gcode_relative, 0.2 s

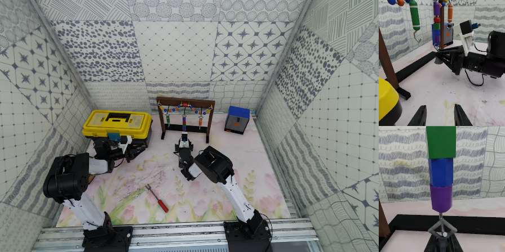R 478 -33 96, 100 -2 6, -2 -100 -4, 12. L 378 193 140, 39 -92 -9, -92 -39 0, 31. Camera -97 -28 876, 64 -4 -77, -4 -100 2

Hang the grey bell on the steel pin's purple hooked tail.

T1 G91 G1 X-0.4 Y-0.1 Z-3.4 A0.0 B0.0 C0.0 S0.0
T2 G91 G1 X0.0 Y0.0 Z0.0 A0.0 B0.0 C0.0 S31.5
